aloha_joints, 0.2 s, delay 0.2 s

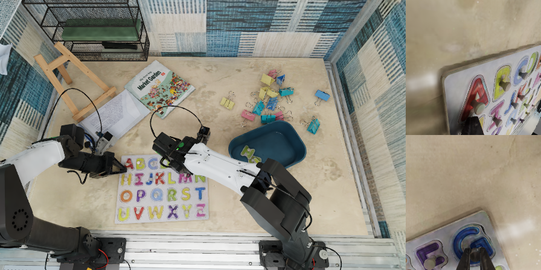R joints 54 119 85 -53 21 73, 279 -15 24, 30 -16 -94, -34 -94 6, 8. L joints 11 97 46 -45 39 9, 248 243 18, 3 -65 -76, 6 -76 65, 0. Camera 47 -41 791, 40 2 -92, 2 -100 -1
[0.189, 1.694, 0.811, -0.794, 0.686, 0.161, 0.00, 0.945, 2.077, 1.489, -0.927, 0.361, 1.278, 0.09]

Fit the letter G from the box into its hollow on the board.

[0.188, 1.709, 0.797, -0.777, 0.620, 0.159, 0.00, 0.946, 2.075, 1.485, -0.923, 0.358, 1.285, 0.31]
